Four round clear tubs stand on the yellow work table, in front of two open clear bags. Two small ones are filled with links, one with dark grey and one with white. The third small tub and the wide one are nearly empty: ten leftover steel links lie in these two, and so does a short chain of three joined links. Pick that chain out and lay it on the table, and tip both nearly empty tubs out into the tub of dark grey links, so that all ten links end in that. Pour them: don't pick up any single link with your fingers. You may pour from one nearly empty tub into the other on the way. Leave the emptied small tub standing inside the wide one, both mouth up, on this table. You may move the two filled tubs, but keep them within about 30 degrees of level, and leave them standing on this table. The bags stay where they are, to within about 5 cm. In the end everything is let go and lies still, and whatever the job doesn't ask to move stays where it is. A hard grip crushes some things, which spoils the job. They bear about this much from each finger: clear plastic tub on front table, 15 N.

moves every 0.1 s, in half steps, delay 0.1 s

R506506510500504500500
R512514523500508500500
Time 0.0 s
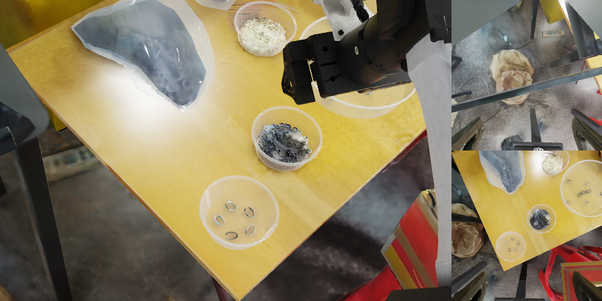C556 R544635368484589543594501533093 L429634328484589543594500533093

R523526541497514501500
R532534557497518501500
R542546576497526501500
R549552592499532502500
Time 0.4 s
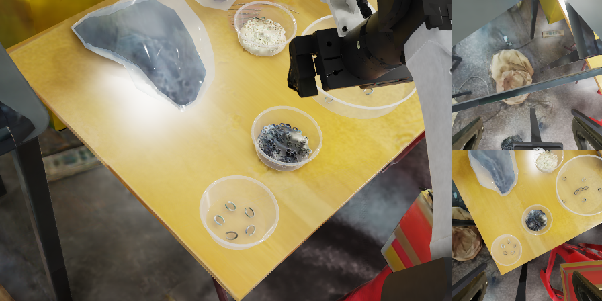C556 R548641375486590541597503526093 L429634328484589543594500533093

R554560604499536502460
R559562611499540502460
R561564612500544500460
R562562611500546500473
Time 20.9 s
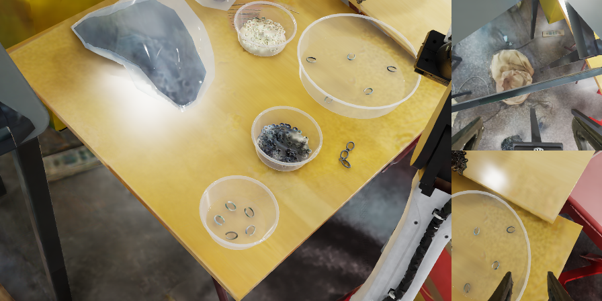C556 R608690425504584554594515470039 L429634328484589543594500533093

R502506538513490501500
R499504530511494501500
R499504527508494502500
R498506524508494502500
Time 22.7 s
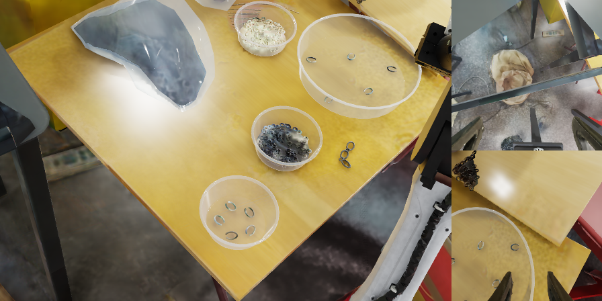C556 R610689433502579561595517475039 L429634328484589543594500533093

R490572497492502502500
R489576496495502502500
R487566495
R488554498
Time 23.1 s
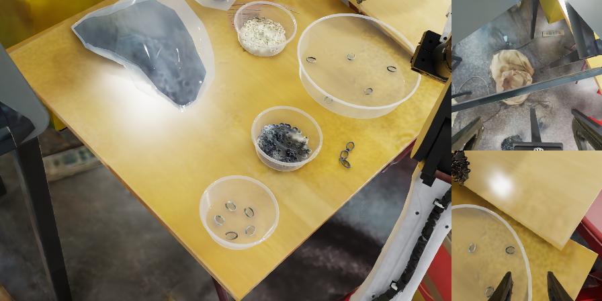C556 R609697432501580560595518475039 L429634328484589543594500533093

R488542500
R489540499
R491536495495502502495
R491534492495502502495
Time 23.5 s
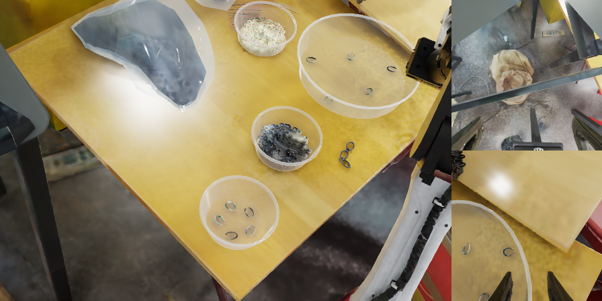C556 R609700433501579561595517476037 L429634328484589543594500533093

R491530492493502501492
R491526492495502502492
R491526492495502502492
R491526492495502502492
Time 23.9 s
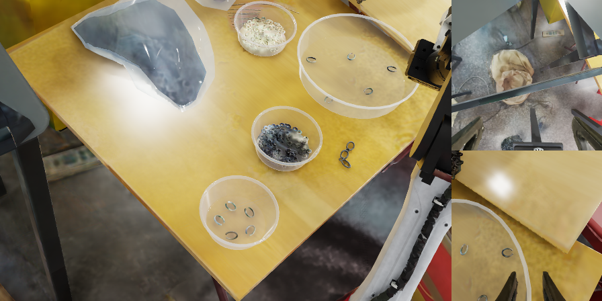C556 R609700433501579561595517476027 L429634328484589543594500533093

R491524492495502502492
R494518494495502502492
R497508496497502501492
R501502498497502501492
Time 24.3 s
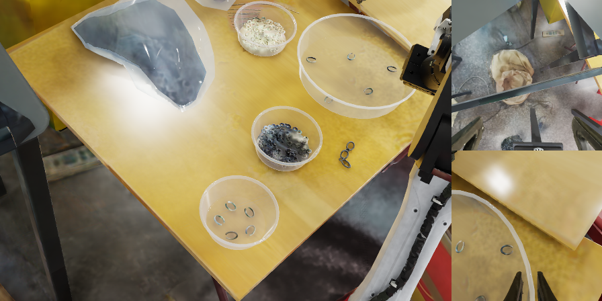C556 R608703432501581559595517475015 L429634328484589543594500533093

R501498498499502502494
R501498498499502502495
R501498498500500500495
R501498498500500500495
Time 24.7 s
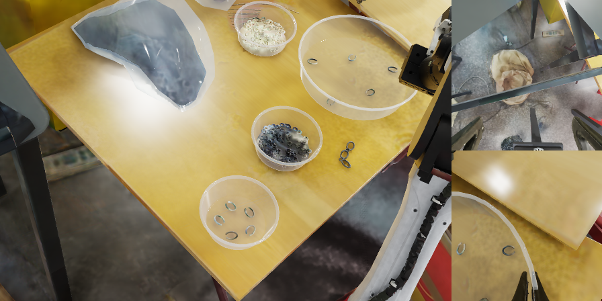C556 R607703433501581559595517474006 L429634328484589543594500533093

R501498498500500500495
R501498498500500500495
R501498498500500500495
R501498498500500500506
hold
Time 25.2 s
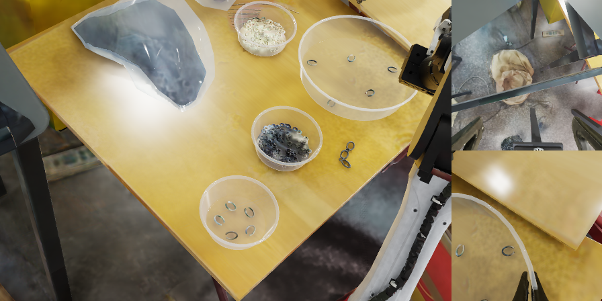C556 R607703433501581559595517474006 L429634328484589543594500533093

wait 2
R501486498
R501472498
R501446498
R500420500
R499392502
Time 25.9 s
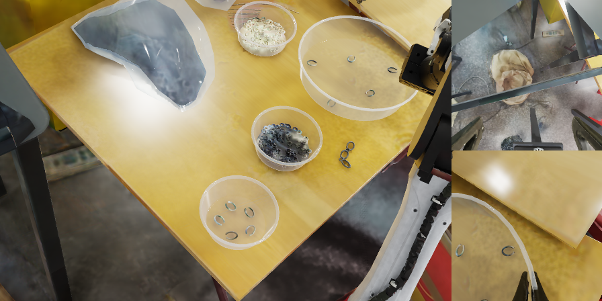C556 R607702431500583556595518473006 L429634328484589543594500533093

R501368507506498497500
R496350503507486488500
R489342496506476481500
R477354487505462471500
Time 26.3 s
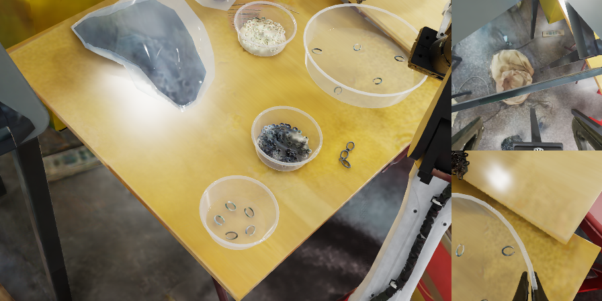C556 R608690432501584555596515476006 L429634328484589543594500533093

R468372480505452464500
R458386476503446458500
R452390480506444453500
R450386483511444449500
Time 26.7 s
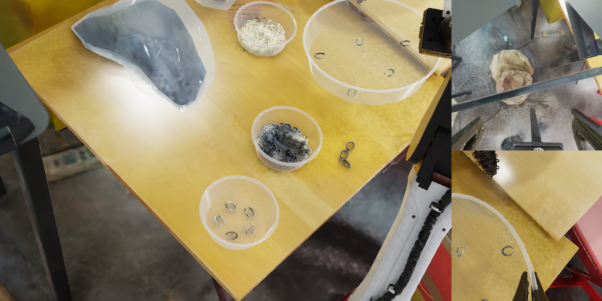C556 R604677429502584553600499498006 L429634328484589543594500533093

R450382483516446447500
R447388479516448447500
R447394479519450446500
R446400481524452445500
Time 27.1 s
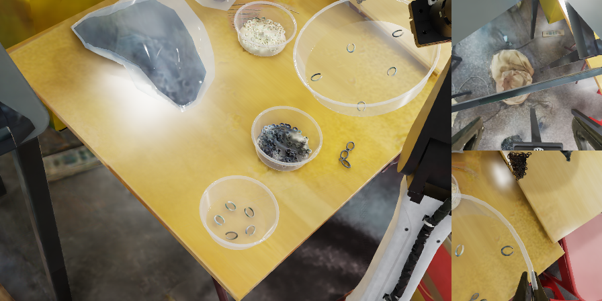C556 R595664424507581558593474526006 L429634328484589543594500533093

R445402483529454445500
R451406486531458449500
R457406494535462451500
R468418500533472461500
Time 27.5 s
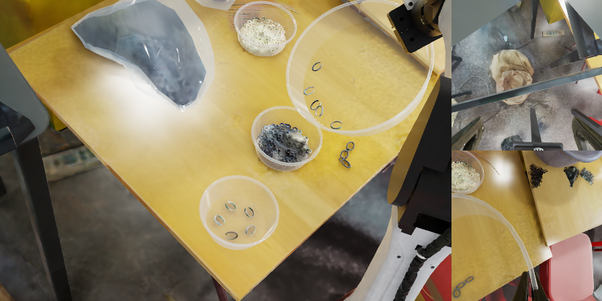C556 R586657419511575565578453541006 L429634328484589543594500533093

R477428503530478467500
R488436509526486478500
R493444512522490485500
R497446514519494490500
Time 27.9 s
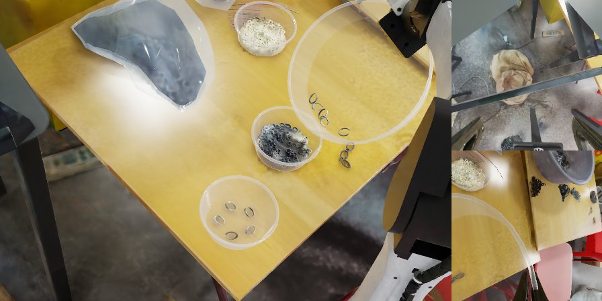C556 R585655418512571569571445544006 L429634328484589543594500533093

R496450511517496494500
R495452509517496494500
R495452509516496495500
R493456508515498494500
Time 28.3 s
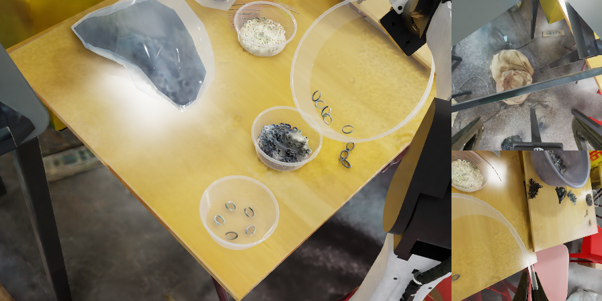C556 R585653419513569572569442543006 L429634328484589543594500533093

R494470506511498497500
R495484504
R501496503
hold
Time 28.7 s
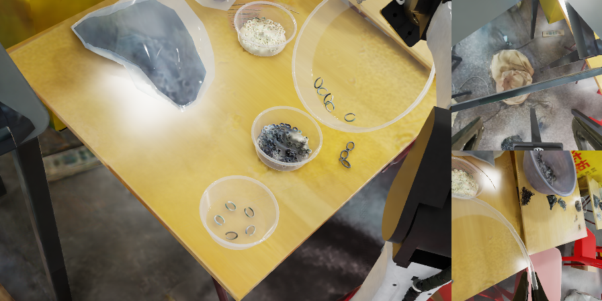C556 R584648420513565575568439541006 L429634328484589543594500533093

R502504501
R500504500
hold
hold
R502504501
R500504500
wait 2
R500496500503502495500
R499488497506502490500
R489476491512504479500
R478460485518504471500
R464444478526504462500
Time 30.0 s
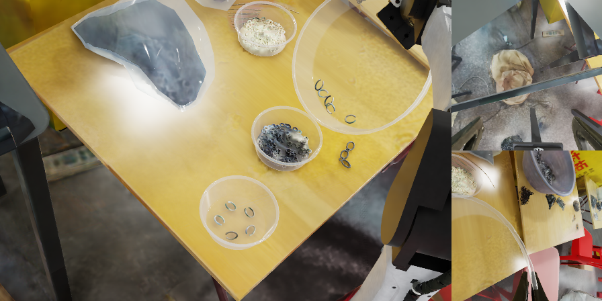C556 R582649419517563576564434539006 L429634328484589543594500533093

R460432473532506456500
R456440468534506452500
R454446467535508451500
R459460467533510454500
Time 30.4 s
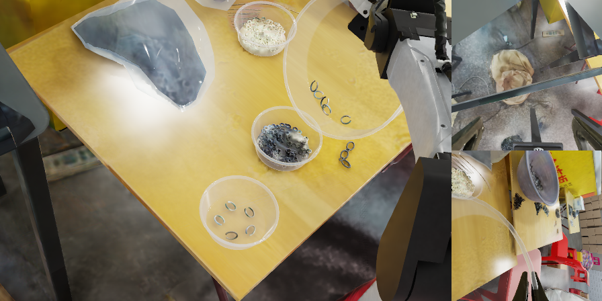C556 R571643413526548584548418532006 L429634328484589543594500533093

R462466469531510458500
R470466472531510462500
R475464475529510466500
R479462477528510470500
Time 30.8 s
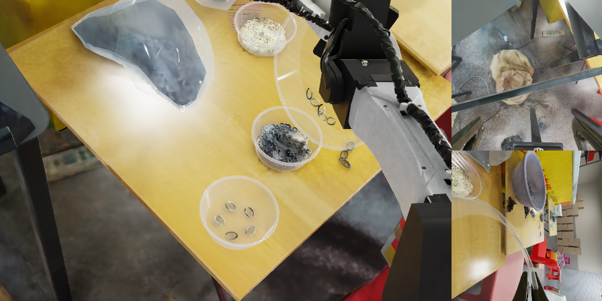C556 R562644408532534588531408524006 L429634328484589543594500533093

R478462478527510472500
R477466476526510474500
R476468473526510474500
R477470471526512474500
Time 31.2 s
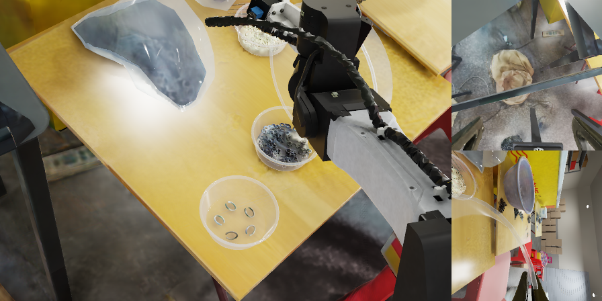C556 R555643405535522591518403516006 L429634328484589543594500533093

R477470471526512474500
R477470471527512476500
R476470470527510476500
R476476470524510477500
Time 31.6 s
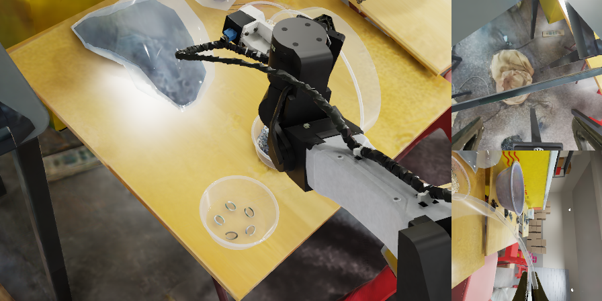C556 R548642400537507593503400506006 L429634328484589543594500533093

R475484472522510478500
R478498478515508481500
R482508483509506484500
R492504489506506490500
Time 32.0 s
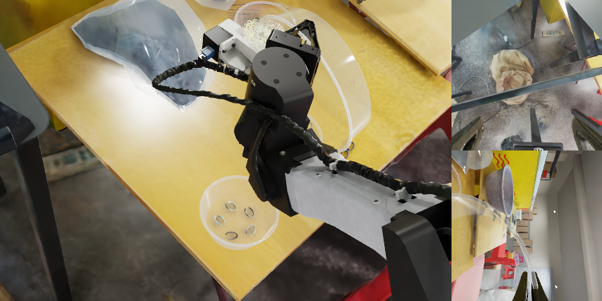C556 R543643397536498593494400500006 L429634328484589543594500533093

R501498494505506496500
R505498496504506497500
R504504497
R504506497
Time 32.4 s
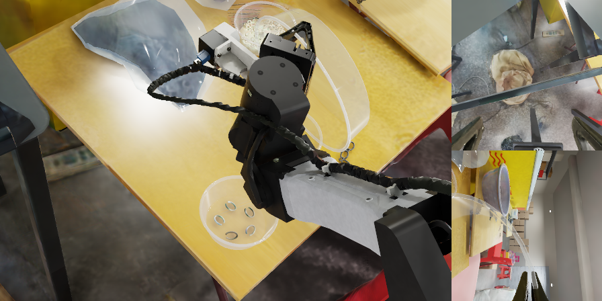C556 R543641397538495593493400497006 L429634328484589543594500533093

R503508499
R501510498
R500506500
hold
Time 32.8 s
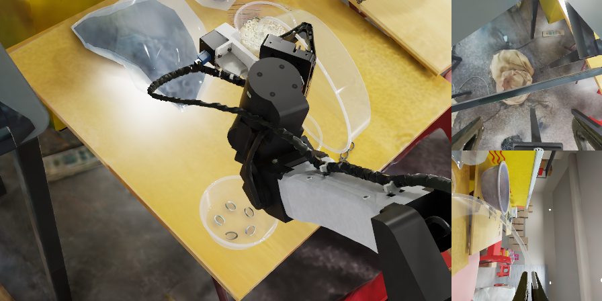C556 R543642396539495592492400498006 L429634328484589543594500533093

hold
hold
R505508507492498507500
R511518513482496511500
R531512527472494525500
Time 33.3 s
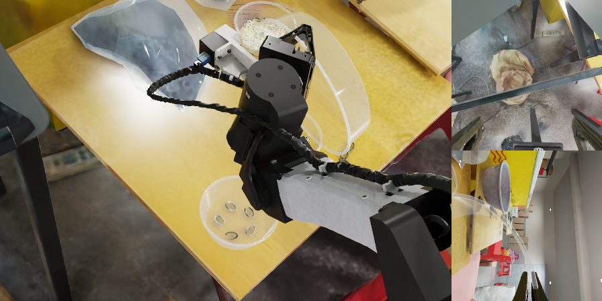C556 R544645397539501592493400504006 L429634328484589543594500533093

R548492534468492540500
R570472542465494558500
R580476545456492569500
R590498548449494579500
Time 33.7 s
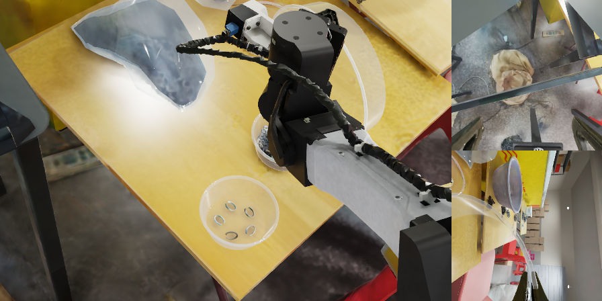C556 R558635406538520590518403514006 L429634328484589543594500533093

R593520548445494586500
R584556547443502589500
R572576543443510589500
R562590537449516591500
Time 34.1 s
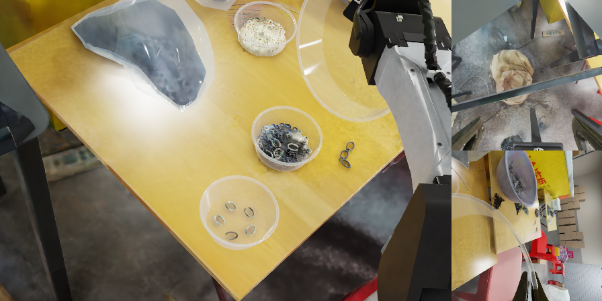C556 R578636418532550581554421528006 L429634328484589543594500533093

R556590534455520592500
R558598528461524593500
R561600525466528593500
R556608523470530593500
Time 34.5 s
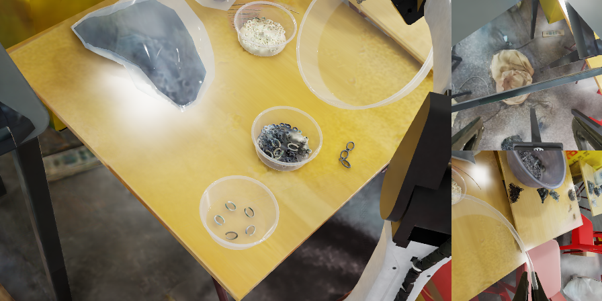C556 R593650427518572567583453529006 L429634328484589543594500533093

R549612523473530593500
R544614525478532591500
R540612527484534590500
R537610528491534582500
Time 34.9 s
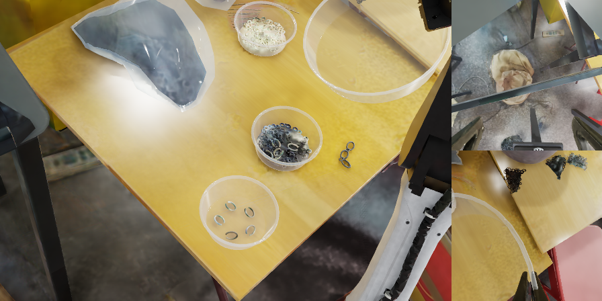C556 R604668433502580560597485517006 L429634328484589543594500533093

R540606532494534575500
R522598522499524555500
R510588515503516536500
R492576502502508524500
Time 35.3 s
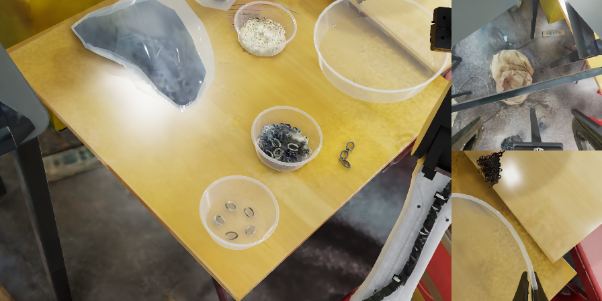C556 R612687436492582557600509501006 L429634328484589543594500533093

R487568502504502518500
R487554502503500515500
R488550500502500513500
R489544499499500513500
